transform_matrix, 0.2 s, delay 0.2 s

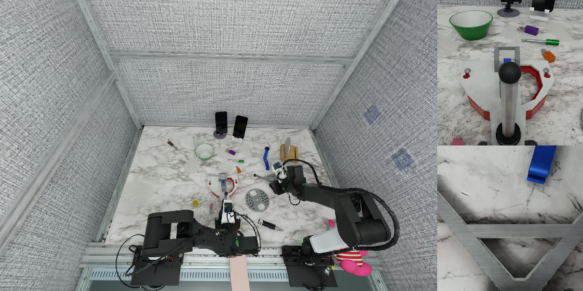R 326 -237 19, 53 22 -82, 37 -93 0, 52. L 174 31 97, 96 3 -29, 3 -100 1, 25. Camera -100 82 882, 62 -2 -79, 0 -100 2
right matrix: 0.761 0.372 0.532 0.326 0.303 -0.928 0.215 -0.237 0.574 -0.003 -0.819 0.019; gripper: 0.052
left matrix: 0.292 0.033 0.956 0.174 0.017 -0.999 0.029 0.031 0.956 0.007 -0.293 0.097; gripper: 0.025

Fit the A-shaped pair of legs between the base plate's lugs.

right matrix: 0.764 0.366 0.532 0.325 0.302 -0.930 0.208 -0.238 0.571 0.002 -0.821 0.017; gripper: 0.048
left matrix: 0.292 0.033 0.956 0.174 0.016 -0.999 0.029 0.031 0.956 0.007 -0.293 0.097; gripper: 0.026
